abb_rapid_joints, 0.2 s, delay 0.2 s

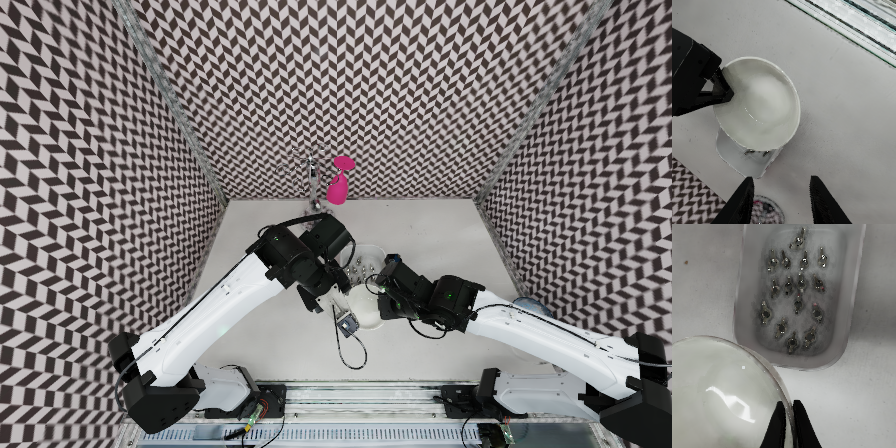R joints 56 77 64 -50 11 46, 204 -58 166, 39 26 -89, 18 -96 -20, 7. L joints -48 83 92 -80 11 100, 180 67 253, 5 -35 -93, -51 80 -33, 40. Camera -43 66 797, 63 1 -78, 0 -100 -1
T_ROB_R: MoveAbsJ [56.3,77.4,64.1,-50.4,11.0,46.1], vmax, fine, tool0;
T_ROB_R: g_MoveTo 7.5;
T_ROB_L: MoveAbsJ [-47.6,83.4,91.9,-80.4,11.1,100.3], vmax, fine, tool0;
T_ROB_L: g_MoveTo 40.5;

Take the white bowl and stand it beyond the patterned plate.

T_ROB_R: MoveAbsJ [46.1,78.8,66.1,-49.1,14.4,56.5], vmax, fine, tool0;
T_ROB_R: g_MoveTo 0.0;
T_ROB_L: MoveAbsJ [-30.9,83.7,94.8,-86.6,11.3,99.5], vmax, fine, tool0;
T_ROB_L: g_MoveTo 40.9;
